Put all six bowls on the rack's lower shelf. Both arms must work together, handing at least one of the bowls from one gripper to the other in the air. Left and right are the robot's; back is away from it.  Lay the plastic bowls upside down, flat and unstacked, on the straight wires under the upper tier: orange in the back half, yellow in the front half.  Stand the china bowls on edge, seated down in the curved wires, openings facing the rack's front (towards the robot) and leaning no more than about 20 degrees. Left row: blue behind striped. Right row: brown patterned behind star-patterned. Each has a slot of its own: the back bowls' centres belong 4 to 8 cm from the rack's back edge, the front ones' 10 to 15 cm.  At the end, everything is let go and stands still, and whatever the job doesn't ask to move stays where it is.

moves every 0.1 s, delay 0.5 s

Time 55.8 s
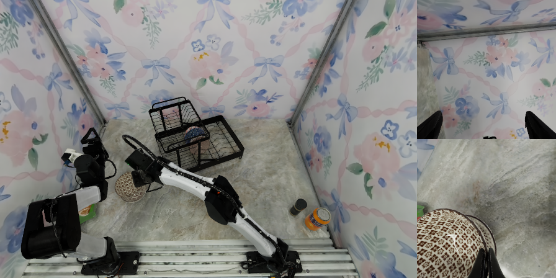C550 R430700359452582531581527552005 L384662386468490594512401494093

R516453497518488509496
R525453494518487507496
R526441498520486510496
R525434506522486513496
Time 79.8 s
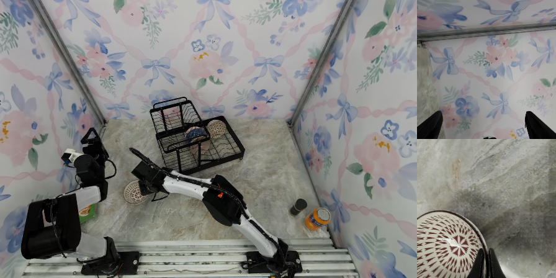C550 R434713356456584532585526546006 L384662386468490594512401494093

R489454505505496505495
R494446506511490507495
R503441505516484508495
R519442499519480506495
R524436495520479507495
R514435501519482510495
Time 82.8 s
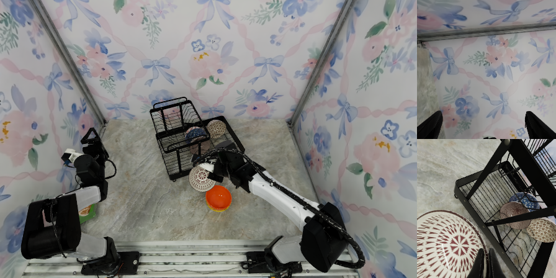C550 R500675363445566552528456585006 L384662386468490594512401494093

R513464523526484500495
R510465526526483499495
R508467527525484499495
R506467534525485499495
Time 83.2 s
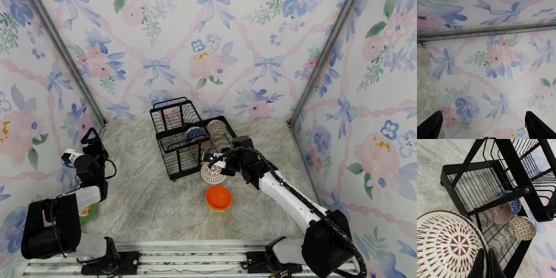C550 R512672370444560557517441579006 L384662386468490594512401494093

R503459539527485499495
R501454542528485500495
R499457545528486500495
R496463543527486500495
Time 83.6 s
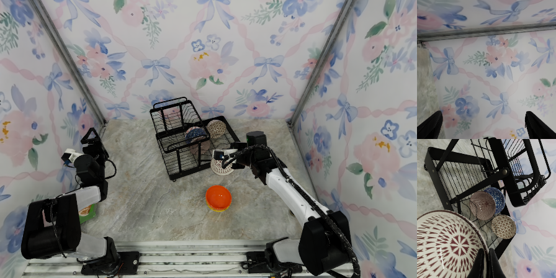C550 R520671378442554560507429570006 L384662386468490594512401494093

R494468540524486500495
R494467529521488501495
R493468524520489502495
R491468521519490502495
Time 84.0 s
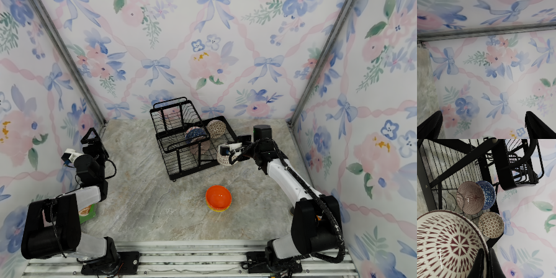C550 R524670388439549562500422562006 L384662386468490594512401494093

R491471521518490502495
R492473519516491502495
R493472516515492502495
R494469512515493503495
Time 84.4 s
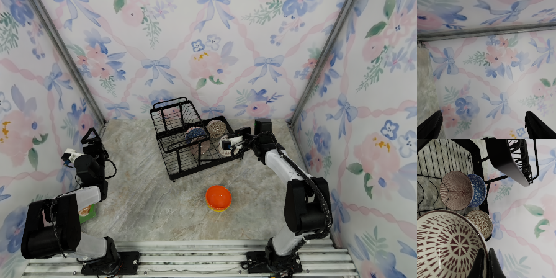C550 R525671399436544563494416553006 L384662386468490594512401494093

R494468512515493503495
R494469512514493503495
R494471513514493503495
R494472513514493502495
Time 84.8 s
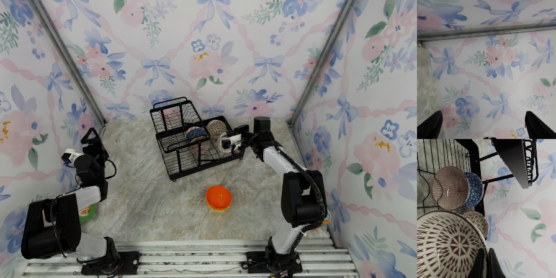C550 R524673404434542562490413548006 L384662386468490594512401494093

R495471510513494503495
R495469508512494503495
R495467506512495503495
R495467506512495503495
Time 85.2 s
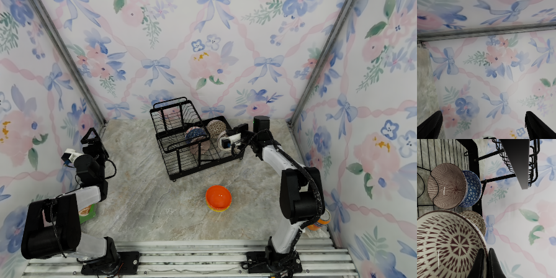C550 R523673406433540562489411545006 L384662386468490594512401494093

R495468505512495503495
R495468505511495503495
R496472504510495503495
R498480502507497502495
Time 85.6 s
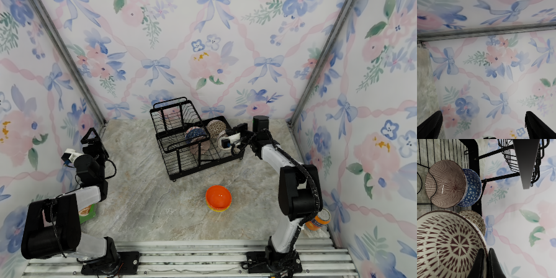C550 R523674408432539562488411544006 L384662386468490594512401494093

R499490500504498501495
R499498499
hold
hold
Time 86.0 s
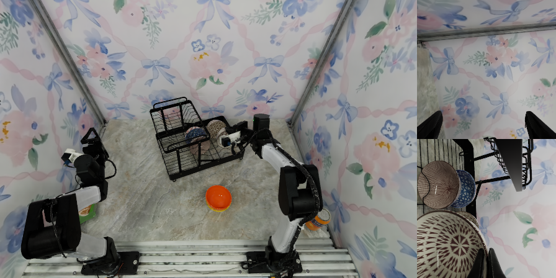C550 R522669409430534563489408537006 L384662386468490594512401494093

hold
hold
R497504512508500499495
R493508524516498499495
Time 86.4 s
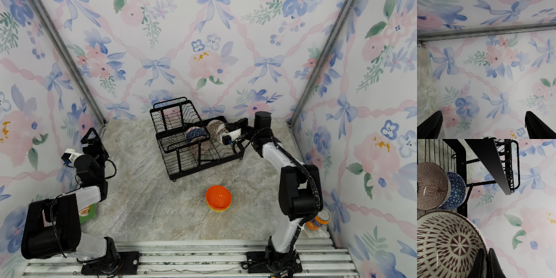C550 R522666410428530562489406533006 L384662386468490594512401494093

R489519533520497498495
R486530536520496497495
R489520526516497497495
R490515520514498498495
R489513516513498499495
R488518517512498499495
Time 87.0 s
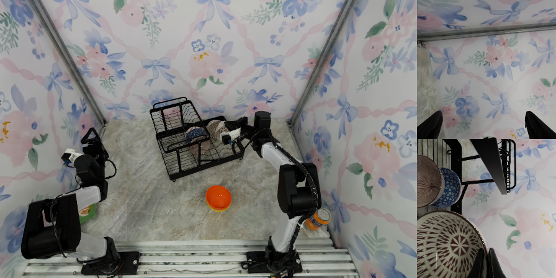C550 R521668415428524565489403523006 L384662386468490594512401494093

R488531515507498499495
R488536513504498499495
R490535509502499500495
R491534507501499500495
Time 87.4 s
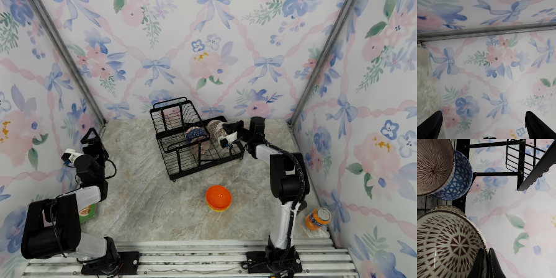C550 R520679421427521565486402515006 L384662386468490594512401494093

R492521503
R494524503497500499495
R497534502492501498495
R498534502492502498495
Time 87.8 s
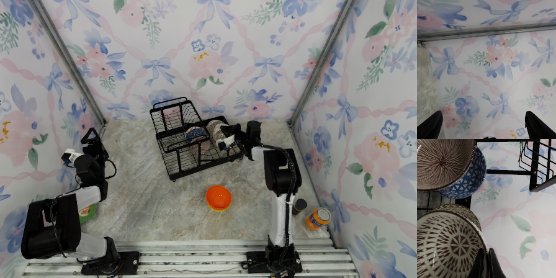C550 R518691426426518565485402510006 L384662386468490594512401494093

R499537500489503496495
R501541498485503495495
R501539497482504494495
R502537495480504494495
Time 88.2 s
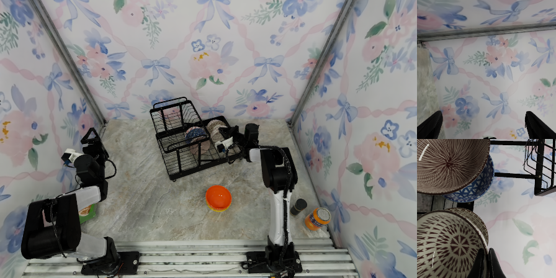C550 R516692427424515564486401506006 L384662386468490594512401494093

R502531495478504493495
R503526494477504492495
R503522496476504492495
R502517496478504492495
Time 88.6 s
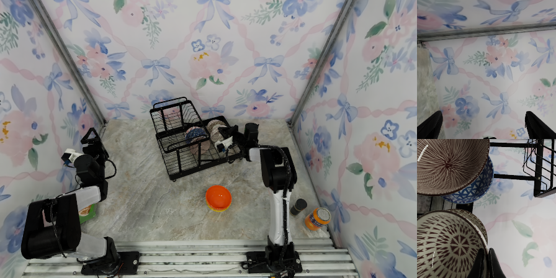C550 R516692427423515562485401506006 L384662386468490594512401494093

R502516496482505493495
R502516494486504495495
R502515493489504496495
R503513494491504496495
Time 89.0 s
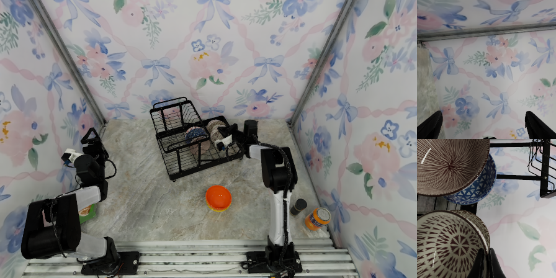C550 R515692428424523561482403514006 L384662386468490594512401494093

R502513495492504496495
R502513495492504497495
R503512496493503497495
R503511496494502498495
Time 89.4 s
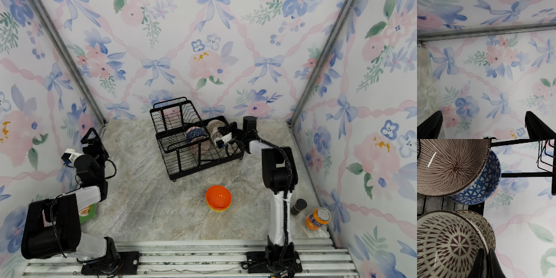C550 R515693428425532558479405524006 L384662386468490594512401494093

R503510497495502499495
R502509498496501499495
R502508498497501499495
R502508498497501499495
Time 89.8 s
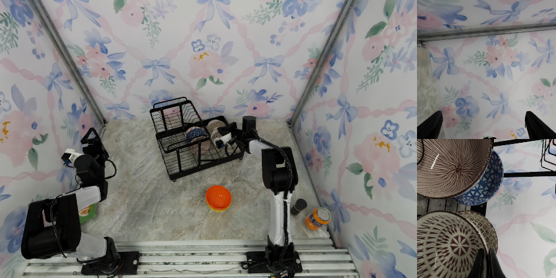C550 R515693427427534559477406526006 L384662386468490594512401494093

R501508498
R500508498
R500508498
R500507498
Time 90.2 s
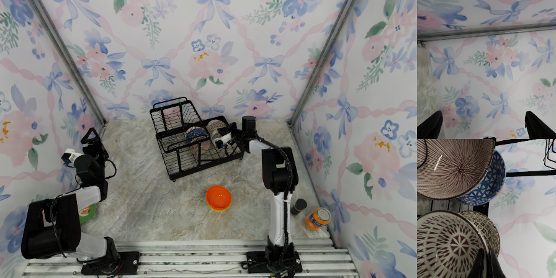C550 R515694427428536559477407529006 L384662386468490594512401494093

R501507496
R502507495
R502507494
R501506494
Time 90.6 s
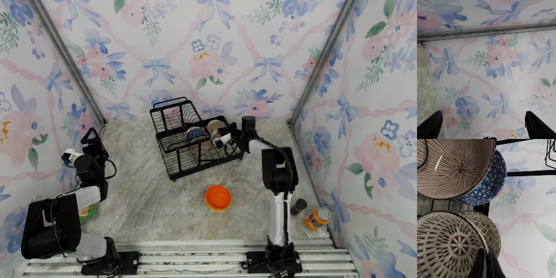C550 R515694427428537559476407529006 L384662386468490594512401494093

R500506494
R500506495497499501495
R500506495497499501495
R500506495497499501495
R500506495497499501495
R500506495497499501495
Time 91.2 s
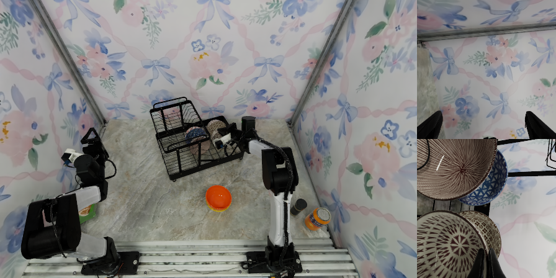C550 R515694427429537559475407529006 L384662386468490594512401494093

R500505496497499501495
R500505496497499501495
R500505496497499501495
R500503496497499501521
R500497499499499501521
R502493497501499501516
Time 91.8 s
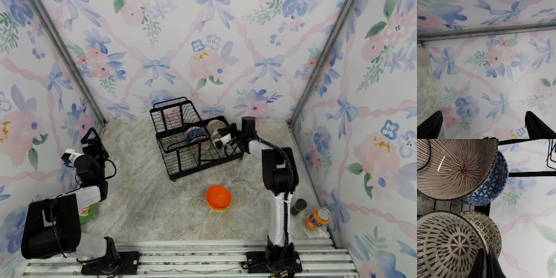C550 R516694426429537559475407528006 L384662386468490594512401494093

R504485497504498501500
R515486490501501500500 L507506498497505499500
R524487485499503499500 L513513497494510497500
R525487475493506498510 L517515493492513496500
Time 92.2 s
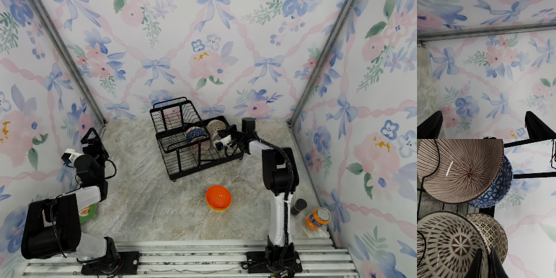C550 R516697424428540557475409534018 L384662386468490594512401494093

R524488470489509496510 L517516490491514495500
R517488478492508496506 L513514491493511496500
R511482478492509495500 L513515491493511496500
R508476477492510494500 L514517490492512495500
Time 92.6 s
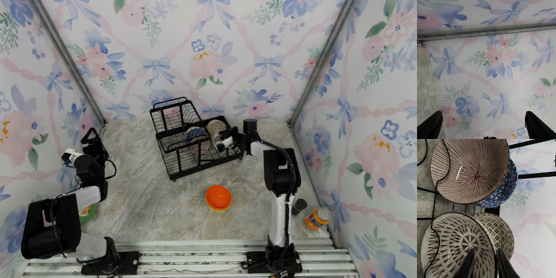C550 R518698421429543556476411537026 L384663387469491595511401494093

R506473478493510494500 L513516489492511495500
R504469476494510494500 L514513488493511495500
R499472472493510493500 L515514488493512495500
R497478469492510493500 L515516488492511494500
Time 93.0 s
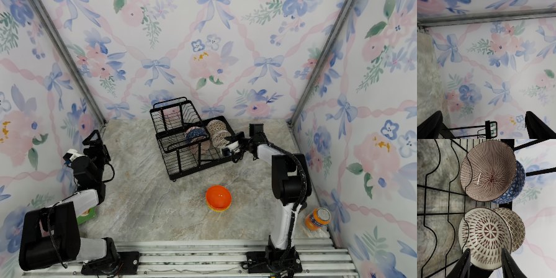C550 R525698410434553553476418552036 L388664385480496598509400498093

R497478467492510493500 L515516487492512494500
R497479467492511493500 L516516486492512494500
R497480465492512493500 L515516485492512494500
R496481464492512493500 L516517485492512494500
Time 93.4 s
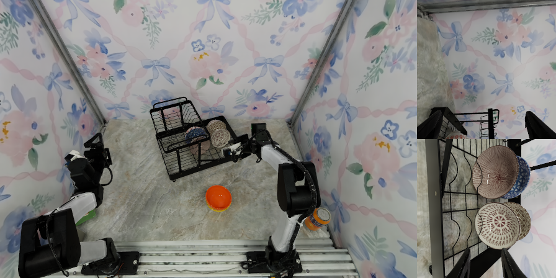C550 R529693400443564551477428565036 L392666382490502599506400502093

R496483464491513493500 L517516485492513494500
R497484465491514493500 L517517485491513494500
R498487479495511495500 L514514488493510495500
R498487479496511495500 L514515488493510495500
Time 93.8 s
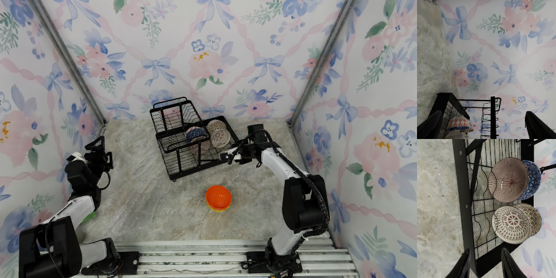C550 R528689386452575546478439576036 L395668379500506600503400506093

R496486476496511495500 L515515487493510494500
R493484469495512495500 L515516484492511494500
R491483466494513494500 L516515483492512494500
R492485466493514494500 L517516482492513494500
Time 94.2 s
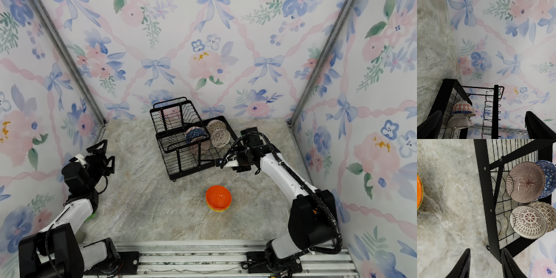C550 R526686372463584539482452586036 L399670376511511599500401511093

R492486469494515494500 L518517483492513494500
R490484471494516494500 L519518482491513494500
R488482472495516494500 L520518481491514494500
R487482477496515495500 L517516482492513495500
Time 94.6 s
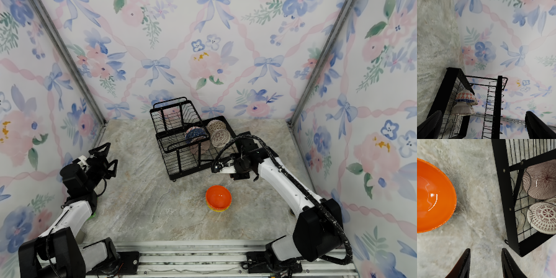C550 R525685360472590533488463592036 L403672373520514597498401515093

R485488476495516494500 L518517482492513495500
R482493475493516494500 L519517481492514495500
R483496484495513495500 L516514483494511496500
R482500486496513495500 L516514483493512495500
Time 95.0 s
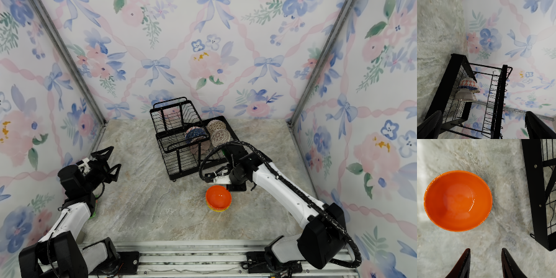C550 R523685345485596522495477597036 L407674369532518593495402521093

R481502487497512495500 L516514482493512495500
R481500491498509497500 L514514484494510496500
R481504495499508498500 L514512486494510496500
R483505500500507499500 L513511487495509496500
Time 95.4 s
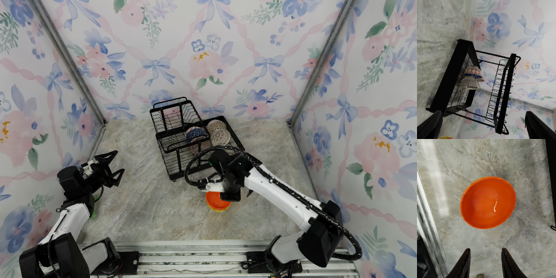C550 R520684334495599513506487599036 L411677365542521588493404527093

R481506500501505500500 L512511487495509496500
R482504503 L509509490496507497500
R485504505502501502500 L506508492496505497500
R487506507503500502500 L504507494496503497500
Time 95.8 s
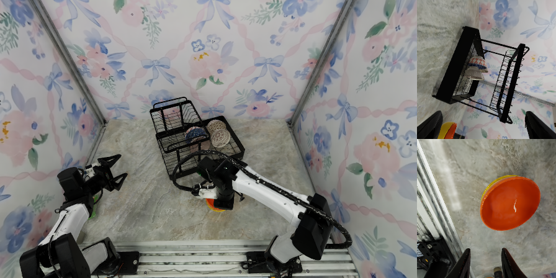C550 R517687327505600505516494599036 L414679362550523583493405531093

R487509507503499502500 L503506495497502498500
R487511507502498502500 L503506496497502498500
R486511508503497502500 L503506496497502498500
R486510509503497503500 L502505496497502498500
